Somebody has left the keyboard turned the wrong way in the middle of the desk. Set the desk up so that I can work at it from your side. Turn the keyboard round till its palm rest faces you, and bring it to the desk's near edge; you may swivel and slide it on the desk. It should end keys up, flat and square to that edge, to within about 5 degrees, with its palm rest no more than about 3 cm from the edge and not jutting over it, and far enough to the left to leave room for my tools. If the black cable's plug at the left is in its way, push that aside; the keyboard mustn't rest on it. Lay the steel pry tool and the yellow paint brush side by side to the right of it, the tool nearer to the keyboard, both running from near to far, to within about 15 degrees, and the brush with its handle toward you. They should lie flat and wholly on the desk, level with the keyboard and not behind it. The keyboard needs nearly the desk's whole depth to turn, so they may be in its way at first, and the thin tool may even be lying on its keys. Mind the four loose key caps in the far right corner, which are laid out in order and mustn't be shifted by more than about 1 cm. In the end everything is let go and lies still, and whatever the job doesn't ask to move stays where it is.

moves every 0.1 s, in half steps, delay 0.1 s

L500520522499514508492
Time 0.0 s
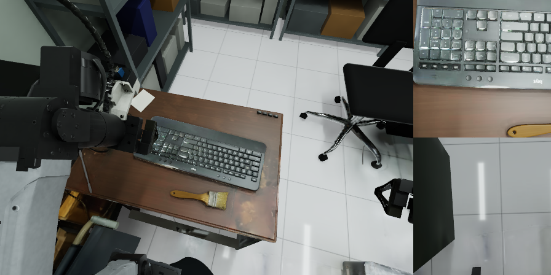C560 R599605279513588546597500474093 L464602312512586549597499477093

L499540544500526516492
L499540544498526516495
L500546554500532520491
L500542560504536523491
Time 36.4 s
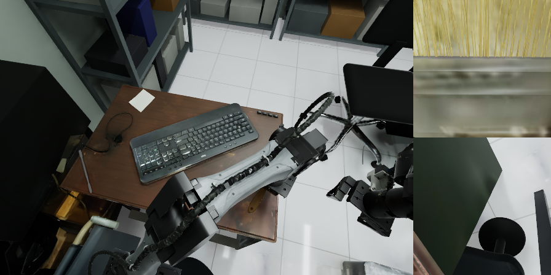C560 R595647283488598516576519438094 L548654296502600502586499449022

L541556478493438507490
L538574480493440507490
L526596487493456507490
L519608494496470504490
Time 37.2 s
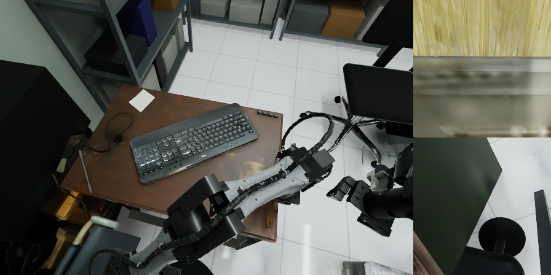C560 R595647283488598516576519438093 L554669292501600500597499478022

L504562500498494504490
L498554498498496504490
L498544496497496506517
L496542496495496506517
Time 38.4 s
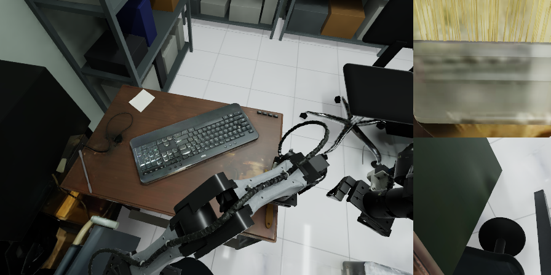C560 R595647283488598516576519438093 L555674293499600499598501480037

L460390516500508496506
L431412523500514496506
L410432531500516496500
L407448540501518494506
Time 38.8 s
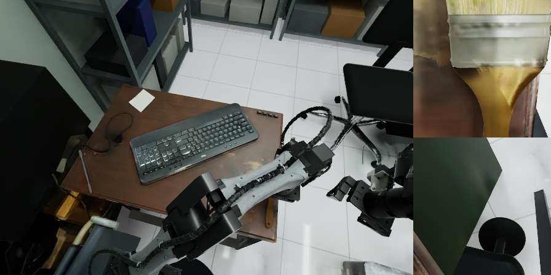C560 R595647283488598516576519438093 L549663295500600498597500477043

L413460543501522490506
L419468542503526486500
L425468544506528485506
L429466547508528483506
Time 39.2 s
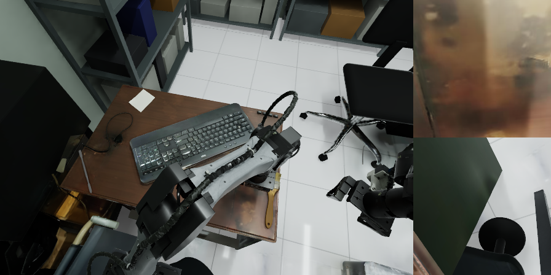C560 R595647283488598516576519438093 L533662301500600496596499471050

L430466549508530481500
L429468547508530483505
L429468547508530483505
L429470545508530483500
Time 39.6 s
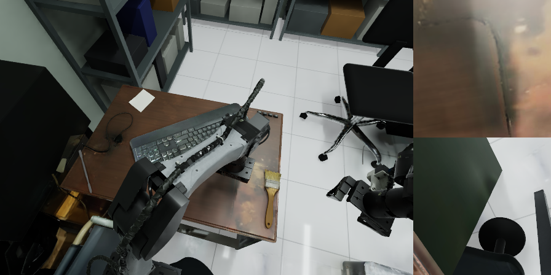C560 R595647283488598516576519438093 L520661308505600496592494462057

L429470543508530483506
L427470543510530483506
L427470543510530485500
L427470543510530485506
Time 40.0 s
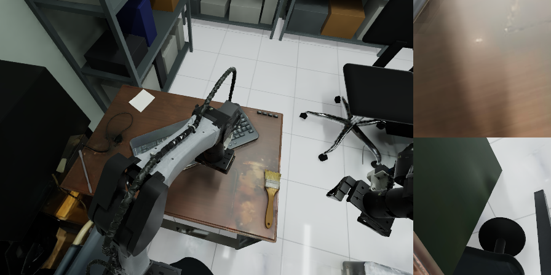C560 R595647283488598516576519438093 L507661315509599495588490454063

L427470543510530485506
L426470538510532485500
L424470538510532485506
L426470536510532485506
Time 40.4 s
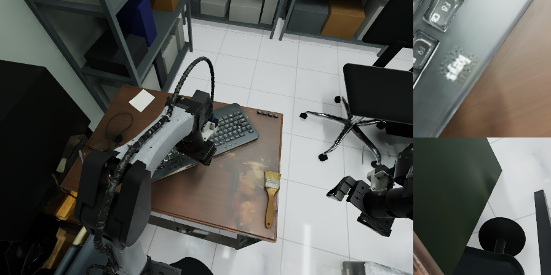C560 R595647283488598516576519438093 L493660322514599496583486446070

L426470536510530485500
L429470541510530485506
L429476543507532487506
L427482541505532487500
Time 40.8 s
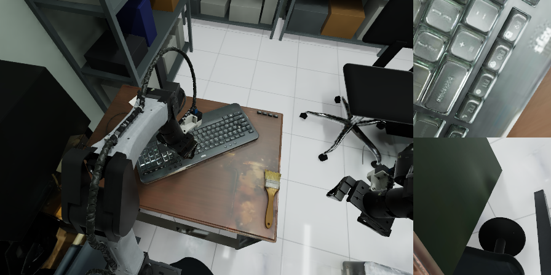C560 R595647283488598516576519438093 L480658329518598498577485438078

L428486537503532486505
L426484532503530486505
L428482533505530487500
L428482533505530487506
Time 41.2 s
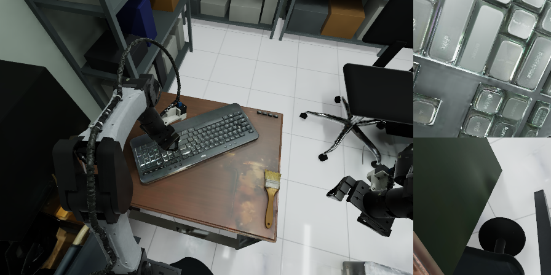C560 R595647283488598516576519438093 L466659337521598497569483430082

L428482533505530487506
L428482531504528484500
L431488527502528484505
L431494525500528484505
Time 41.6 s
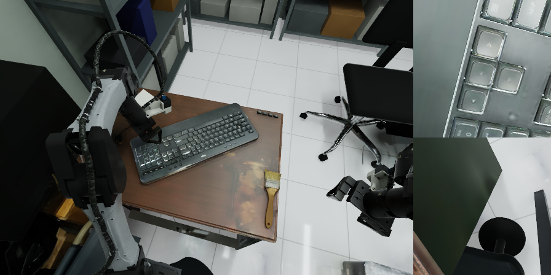C560 R595647283488598516576519438093 L454658343524597498562482424089

L442498518498526486500
L463518504492522485500
L487530491487518487500
L501532486485514486500
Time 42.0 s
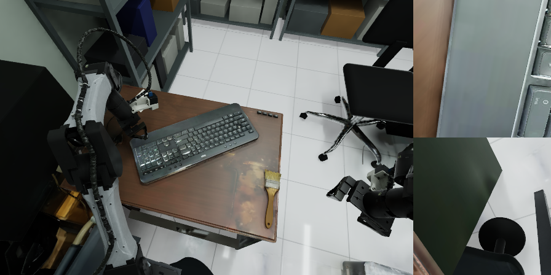C560 R595647283488598516576519438093 L443662349527596494555480419092

L507528487487510489500
L507518491491508491500
L507512489493506491500
L507506491495504491500
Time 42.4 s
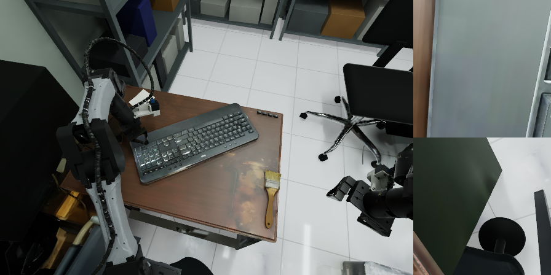C560 R595647283488598516576519438093 L443670347529595486551472418092

L507506493495504491500
L507506491495504493500
L507508491495502493500
L509506491497502494500
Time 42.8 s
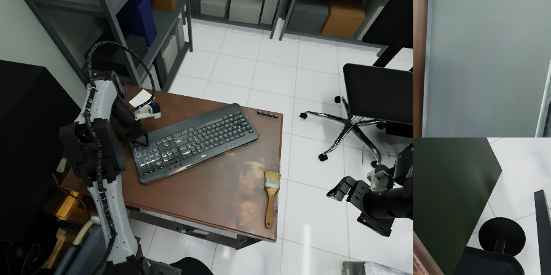C560 R595647283488598516576519438093 L444672347530594484550470419092

L509506491497502494500
L509504493497502494500
L507504493497502494500
L507504493497502494500
L507504493497502494500
L507504493497502494500
L507504493497502494500
L509504493497502494500
L507504493497502494500
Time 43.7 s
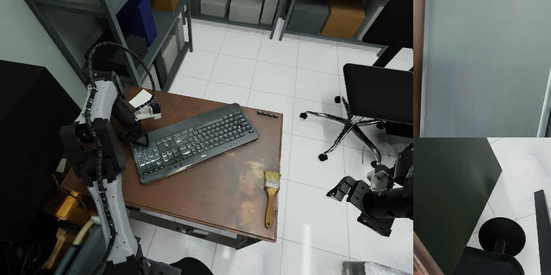C560 R595647283488598516576519438093 L444673347530594483550470419092

L507502493497502494500
L507504493496500496500
L505504492
L503504492
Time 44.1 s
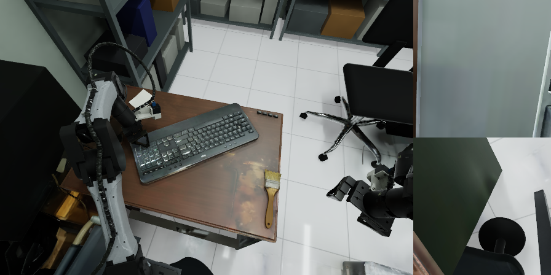C560 R595647283488598516576519438093 L444673347532593483548469418092

L503504494
L501504494
L501504494
L501504494
L501504494
L501504494
L501504494
L501504494
L503506486
L504506478
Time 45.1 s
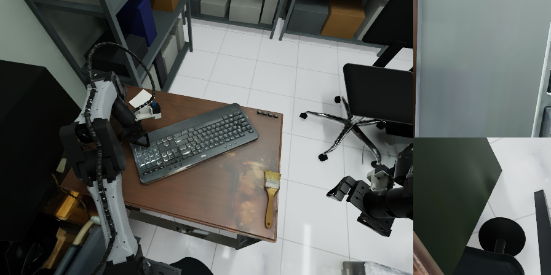C560 R595647283488598516576519438093 L444673347533593484548469418092

L510506467492500499500
L511504457488500501500
L516500441476500497500
L520498426466502496500
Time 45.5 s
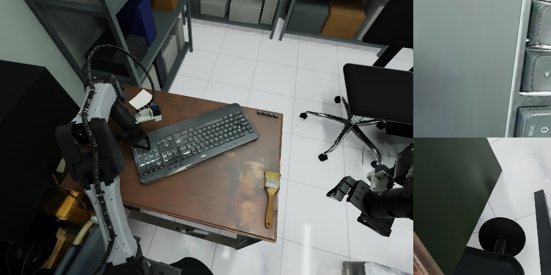C560 R595647283488598516576519438093 L446672343535592483548467418092

L500500500500500500500
L500500500
hold
hold
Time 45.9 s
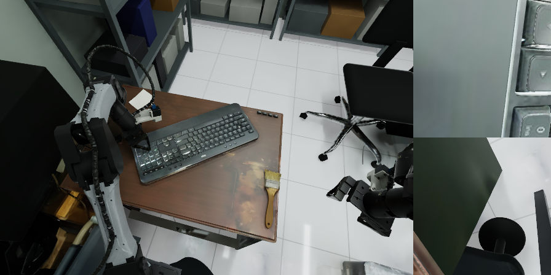C560 R595647283488598516576519438093 L446672343535592484548467418092

L503500486490500503500
L509502473483502504500
L515498453474502501500
L521496434466502500500
L527494416464500500500
L533494397462498500500
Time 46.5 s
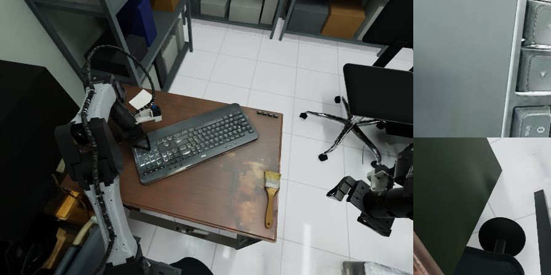C560 R595647283488598516576519438093 L446672343535592484548468418092

L539492383462494502500
L500500500500500500500
L500500500500500500500
L493502523
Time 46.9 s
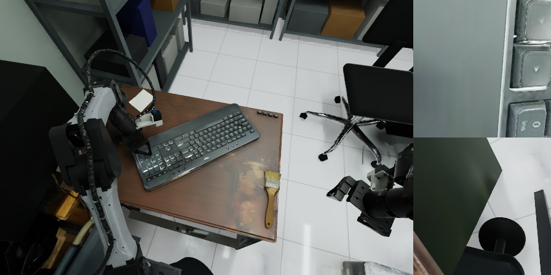C560 R595647283488598516576519438093 L448672338537591479548462421093

L496504522508502503500
L494506521510502503500
L494506521510502503500
L494514519513500511500
L492524519518500520500
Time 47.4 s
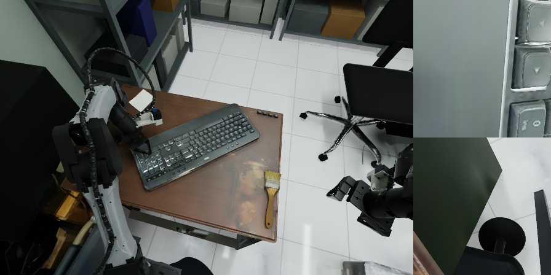C560 R595647283488598516576519438093 L448672338537590479548462421093

L495524512514500518500
L498520504506500515500
L503514490495502512500
L509512477487502507500
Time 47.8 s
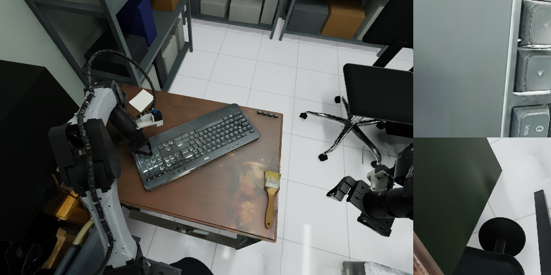C560 R595647283488598516576519438093 L448672338535592483550466420093

L514510463481502506500
L517508450477502504500
L523508438477500504500
L526508424475498505500
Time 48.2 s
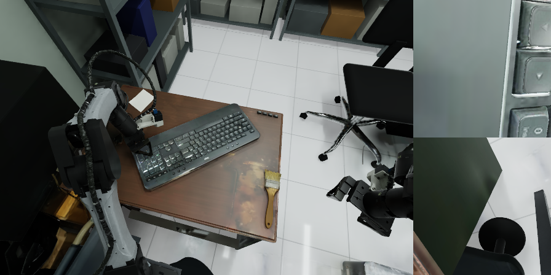C560 R595647283488598516576519438093 L448672338535593484550468420093

L531506415473498505500
L534506405469496505500
L534506405469496505500
L534506403469494505500
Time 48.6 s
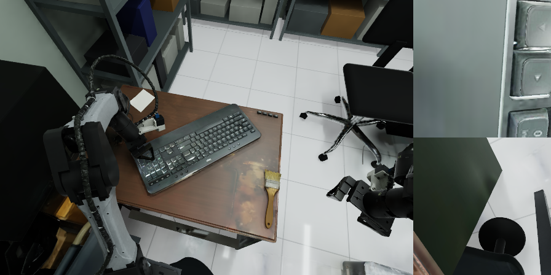C560 R595647283488598516576519438093 L451673332533593486553469421093

L500500500500500500500
L500500500
L495500512
L497502510
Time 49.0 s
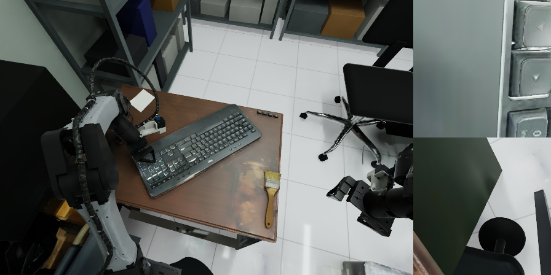C560 R595647283488598516576519438093 L451672331533593485553469421093

L497502510
L497504508
L497504508
L497504508
L492504515494502501500
L488506521486504502500
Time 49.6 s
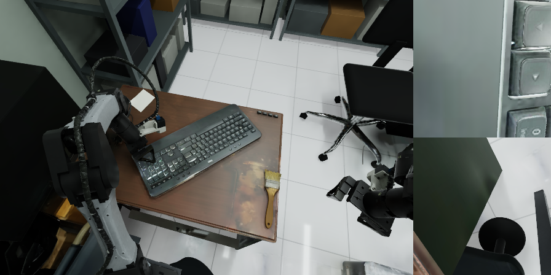C560 R595647283488598516576519438093 L451672331534593483553467422093

L488510519488504503500
L488516515
L491518511505504507500
L493518507507504507500
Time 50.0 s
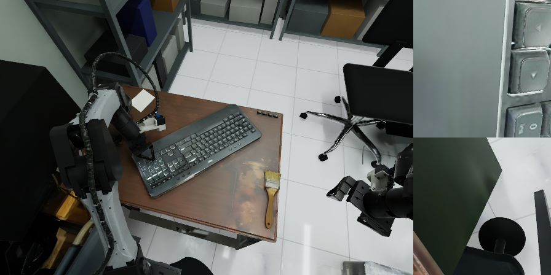C560 R595647283488598516576519438093 L451671332535590475552459425093

L496516502506502505500
L496512496502502504500
L504508482494502501500
L509502469486502499500
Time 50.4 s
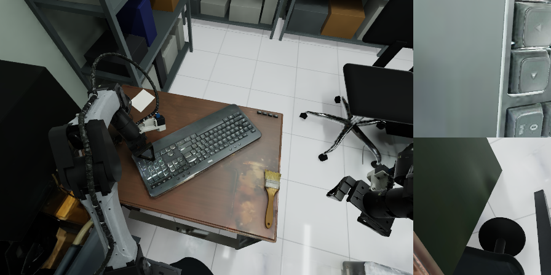C560 R595647283488598516576519438093 L451671332535591477552460424093

L515498455480502498500
L522496442474502495500
L528496427474500497500
L533494413472498497500
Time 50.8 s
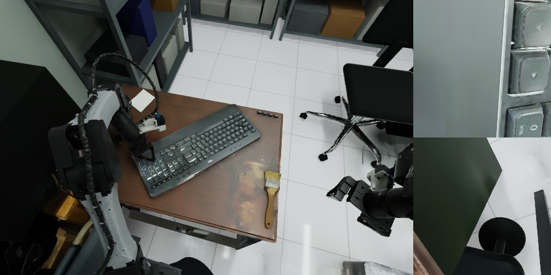C560 R595647283488598516576519438093 L451671331535591477552461424093

L538494408474496499500
L500500500500500500500
L500500500500500500500
L491500523
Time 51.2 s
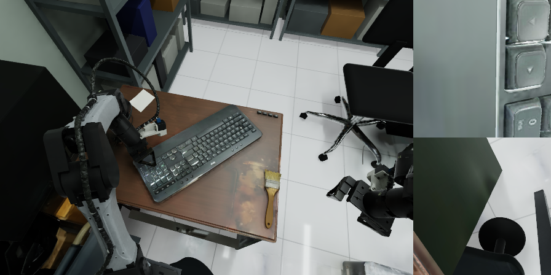C560 R595647283488598516576519438093 L453671327537589474552457426093

L493504523
L493504523506502503500
L494504521510502503500
L494506521510502503500
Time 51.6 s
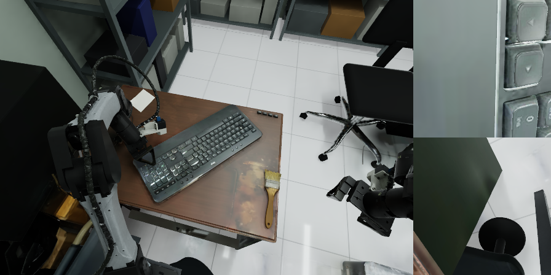C560 R595647283488598516576519438093 L453671327537588471552454428093

L494506521510502503500
L494506521510502503500
L490504523519500510500
L485500525526500519500
L485504525524498517500
L483506526520500516500
L483504526514500516500
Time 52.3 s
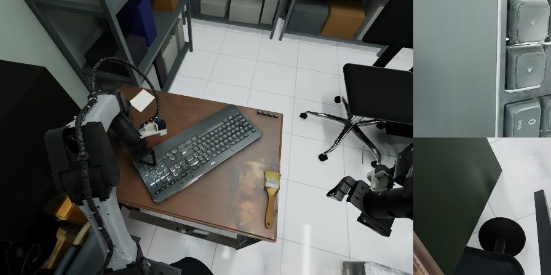C560 R595647283488598516576519438093 L453671327536590475553458426093

L483502524515500514500
L483502524515500514500
L483502524515502514500
L483502526515502514500
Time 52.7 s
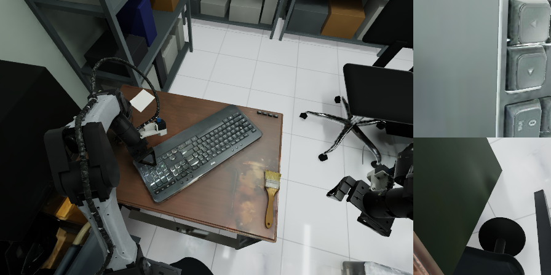C560 R595647283488598516576519438093 L453671327536590476553459426093

L483502524515502514500
L483502524515502514500
L483502524515502514500
L483502526515502514500
L483502524515502514500
L483502526515502514500
L483502526515502514500
L483502526513502513500
L476490536515502514500
L469478545513502513500
L467450547515502514500
L469422545515502514500
L475424528513502513500
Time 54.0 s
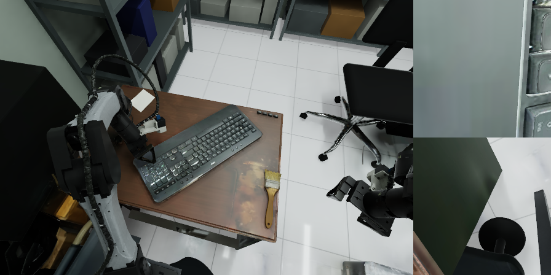C560 R595647283488598516576519438093 L451669331535591477553460425093

L480440516511502511500
L481462506507502511500
L481468508509502511500
L481470512511502511500
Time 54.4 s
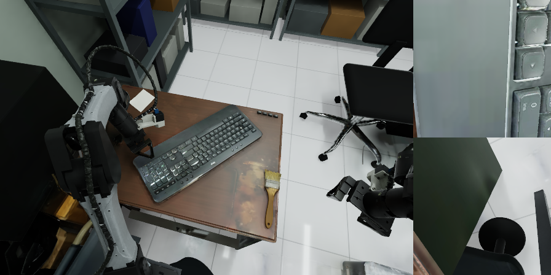C560 R595647283488598516576519438093 L451665331535591476553460426093

L480472516513502511500
L482472516513500509500
L486474515513500507500
L491476511512500505500
